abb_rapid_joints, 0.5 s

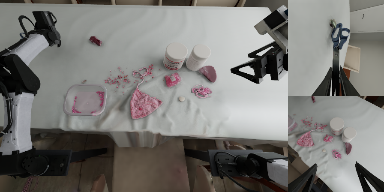R joints 4 73 77 -61 -20 -26, 305 -321 260, 49 38 -78, 60 -80 -1, 88. L joints 5 166 146 -17 -45 -112, 673 573 52, 51 75 -41, 30 29 91, 17. Camera 80 -21 554, 37 1 -93, 0 -100 -1
T_ROB_R: MoveAbsJ [4.1,72.8,77.0,-60.9,-19.6,-26.0], vmax, fine, tool0;
T_ROB_R: g_MoveTo 87.6;
T_ROB_L: MoveAbsJ [4.7,165.7,146.1,-17.1,-44.9,-112.4], vmax, fine, tool0;
T_ROB_L: g_MoveTo 16.9;

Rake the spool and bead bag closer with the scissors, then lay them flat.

T_ROB_R: g_MoveTo 88.5;
T_ROB_L: MoveAbsJ [3.2,161.3,141.5,-21.4,-54.3,-117.8], vmax, fine, tool0;
T_ROB_L: g_MoveTo 0.0;
